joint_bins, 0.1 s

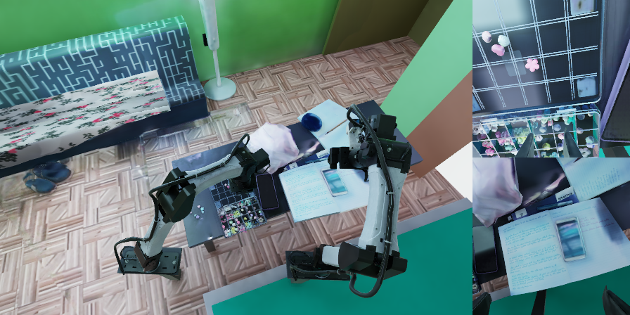R joints -12 78 99 -84 -6 -11, 277 -349 310, 47 1 -88, 2 -100 0, 92. L joints -51 126 107 -71 1 -64, 263 -23 68, -1 0 -100, 22 -98 0, 23. Camera -142 -20 993, 52 2 -85, 3 -100 -1

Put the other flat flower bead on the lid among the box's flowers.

128 128 128 128 128 128 255 133 129 126 130 128 138 67
